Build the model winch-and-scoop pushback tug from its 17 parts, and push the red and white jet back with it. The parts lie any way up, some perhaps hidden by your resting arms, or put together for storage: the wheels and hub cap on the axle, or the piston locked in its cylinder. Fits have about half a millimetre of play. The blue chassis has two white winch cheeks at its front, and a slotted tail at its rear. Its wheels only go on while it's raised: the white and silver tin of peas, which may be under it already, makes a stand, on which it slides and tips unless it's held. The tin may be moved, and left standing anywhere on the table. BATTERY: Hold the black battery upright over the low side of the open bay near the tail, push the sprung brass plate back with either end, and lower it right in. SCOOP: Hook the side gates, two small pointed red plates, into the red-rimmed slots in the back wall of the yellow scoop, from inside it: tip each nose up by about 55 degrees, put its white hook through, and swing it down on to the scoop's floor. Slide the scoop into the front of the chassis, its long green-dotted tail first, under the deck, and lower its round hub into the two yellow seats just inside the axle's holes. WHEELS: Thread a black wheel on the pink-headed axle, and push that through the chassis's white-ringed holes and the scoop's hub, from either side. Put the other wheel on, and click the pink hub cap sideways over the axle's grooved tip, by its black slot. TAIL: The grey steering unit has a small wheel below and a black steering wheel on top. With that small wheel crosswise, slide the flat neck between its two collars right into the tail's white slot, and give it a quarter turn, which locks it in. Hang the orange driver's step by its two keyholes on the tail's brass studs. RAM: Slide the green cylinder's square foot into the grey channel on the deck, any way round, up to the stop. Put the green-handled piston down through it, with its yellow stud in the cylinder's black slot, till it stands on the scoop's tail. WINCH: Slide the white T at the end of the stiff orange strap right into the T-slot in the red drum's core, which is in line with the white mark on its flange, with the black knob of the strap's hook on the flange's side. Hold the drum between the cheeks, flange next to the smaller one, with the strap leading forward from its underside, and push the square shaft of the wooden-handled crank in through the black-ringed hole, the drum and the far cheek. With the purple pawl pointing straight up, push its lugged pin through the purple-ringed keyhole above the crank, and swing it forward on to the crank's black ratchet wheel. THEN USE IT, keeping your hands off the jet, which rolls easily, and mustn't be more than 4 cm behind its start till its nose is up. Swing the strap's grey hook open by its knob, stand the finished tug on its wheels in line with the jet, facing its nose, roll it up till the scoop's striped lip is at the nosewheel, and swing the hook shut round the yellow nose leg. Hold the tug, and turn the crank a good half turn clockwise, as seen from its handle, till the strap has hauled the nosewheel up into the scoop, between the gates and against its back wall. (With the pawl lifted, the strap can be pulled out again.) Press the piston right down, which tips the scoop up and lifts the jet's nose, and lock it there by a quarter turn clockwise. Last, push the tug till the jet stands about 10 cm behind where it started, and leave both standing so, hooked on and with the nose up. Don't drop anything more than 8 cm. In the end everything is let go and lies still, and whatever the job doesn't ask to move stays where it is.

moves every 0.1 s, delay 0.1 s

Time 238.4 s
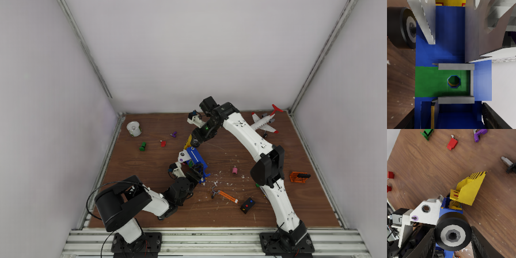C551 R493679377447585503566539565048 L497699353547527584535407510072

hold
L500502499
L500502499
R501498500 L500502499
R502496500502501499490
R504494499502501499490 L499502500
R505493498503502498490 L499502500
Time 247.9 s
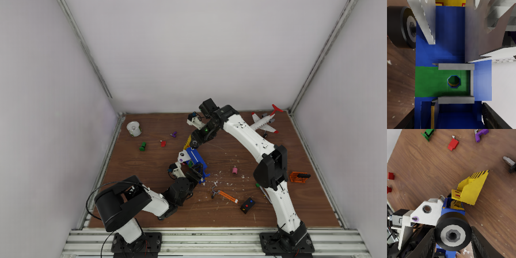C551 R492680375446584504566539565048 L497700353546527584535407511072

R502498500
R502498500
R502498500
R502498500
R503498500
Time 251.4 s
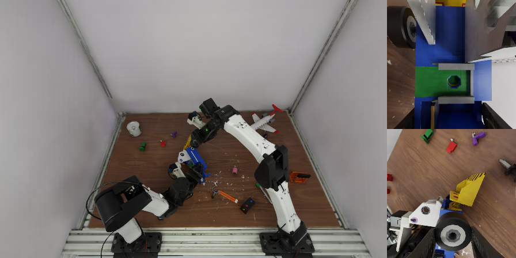C551 R492680376447584507566537565048 L497700353546527584535407511072

R499506498
R498507498
R498507498
R498505498
R498506498
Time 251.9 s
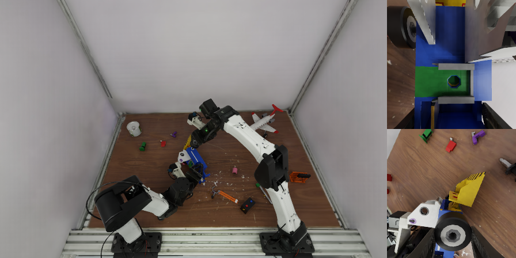C551 R492681376447584507567537565048 L497700353546527584535407511072

R498506498
R498506498
R498506498
R498505498
R498503499
hold
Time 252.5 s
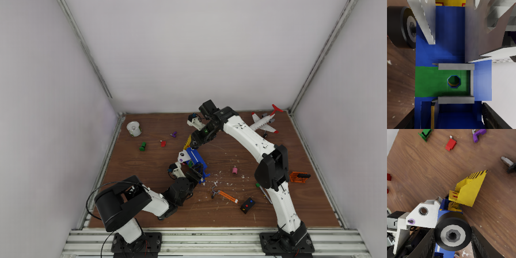C551 R492682376447585506567537564048 L497700353546527584535407511072

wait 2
R499501500
R499502499
R498505499
R497506499
R498504500
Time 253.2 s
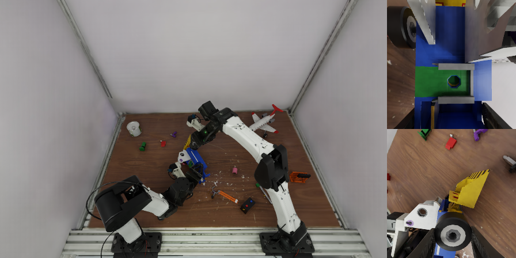C551 R491684376447585505567537565048 L497700353546527584535407510072

R498504500
R498504499
R498504499
R499502500
R499500500
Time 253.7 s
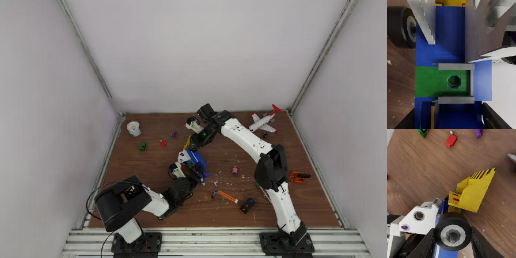C551 R490687375447585505567538565048 L497700353546527584535407510072

hold
hold
hold
hold
R500499500500500499516
R500499500500500500516
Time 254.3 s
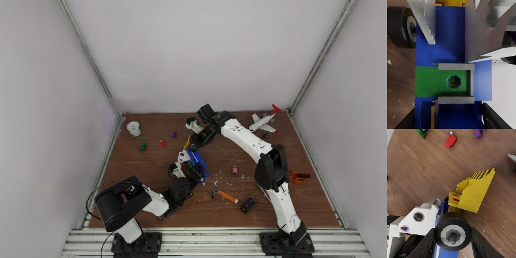C551 R490687375447585506567537564049 L497700353546527584535407511072

R500499500500500500511
hold
R502499501
R502499501
R502499501
R502499501
R502499501
hold
R505493499 L500500500
R509486498 L499501500
R519482496498502498500 L499503499
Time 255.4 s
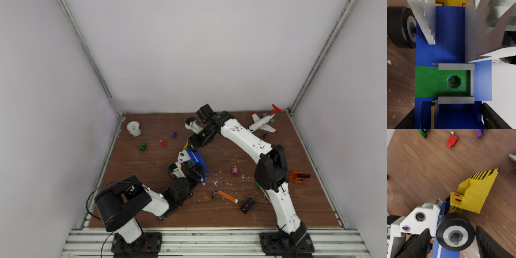C551 R490686375447585505566537565062 L497700353546527584535407511072

R528480495496505497500 L498505499
R540494492491512492492 L498506499
R548510489486518488492 L497507498
R555528485481523484487 L496509497
R559542482478526481491 L495510496
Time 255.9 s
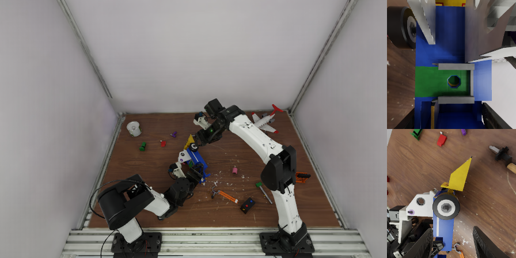C551 R503681373454588506577537551051 L498700353547525585535407509072

R560547482476528479495 L494511496
R560545483477529479500 L493512495
R560541482477529479500 L494512495497500502490
R562541481477529479500 L494512495497500502490
R561539479477529479500 L494512495497500502490
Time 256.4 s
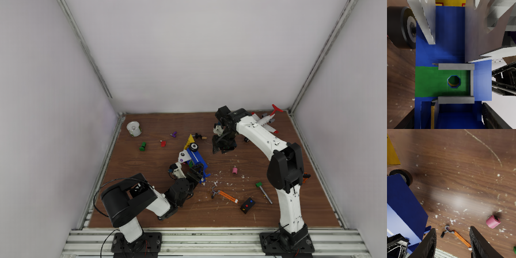C551 R522694370474596496595527516046 L498700353547524585534406508072

R561540478477528479500 L494512495496500502490
R552537478478524481500 L494512495496500502490
R544535479480520483500 L495510496497500502490
R529530481484513488500 L496508498
R518526482486507491500 L497505500
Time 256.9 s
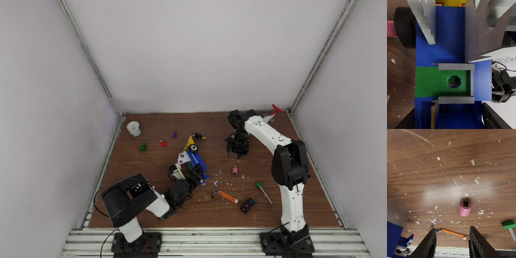C551 R540701367487598485598511481046 L497702352547526584535407509072

R511522484489503493500 L498503500
R508519486490501494500 L498501501
R508519486490501494500 L498500501
R508519486490501495500 L498500501
R507516488491500496500
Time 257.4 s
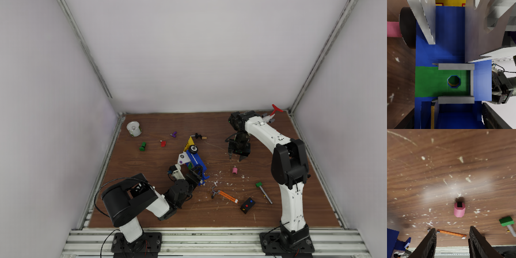C551 R542704366489598481597506477046 L497703352548527584535407510072

R505510491494500497500
R503503496
R502499498
hold
hold
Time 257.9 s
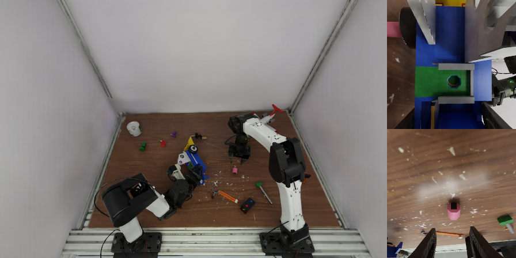C551 R544708363493596475597501476046 L496703352547527584535407510072

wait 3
R500508498
R499516497
R498518498
R495514503504500501500
R494512506506500502500
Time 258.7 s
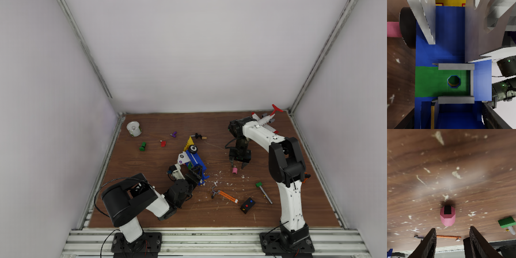C551 R545713360495595471597498476046 L496703352547527584535407510072

R494510506506500502500
R495508507505501502500
R494504508506500502500
R493503507506500502500
R494505505505500502500
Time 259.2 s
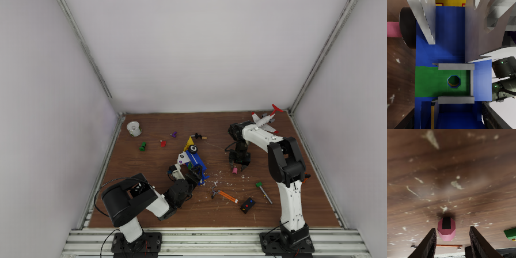C551 R545718359494596472597498475046 L496703352547527584535407510072

R493503506505500502500
R493500507505500502500
R493497507505499502500
R493497506504499502500
R494496505504499502500
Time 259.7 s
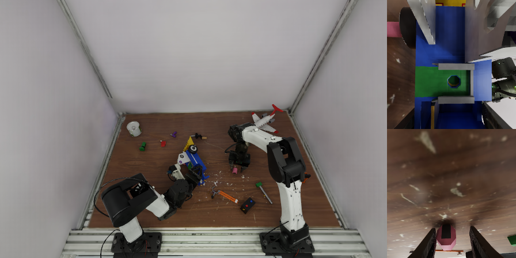C551 R545720359494596473597499474046 L496703352547527584535407510072

R494496505503499502492
R494496504503499501492
R496496503502499501484
R497496503502500501484
R498496503502500501484
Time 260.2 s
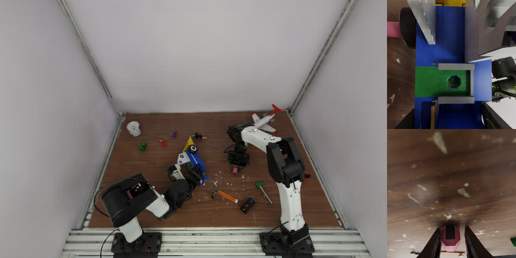C551 R544720360494596474597500475029 L496703352547527584535407510072

R499496503502500501485
R500497502501500501486
R500498501500500500486
R500499500500500500492
R500500500500500500492
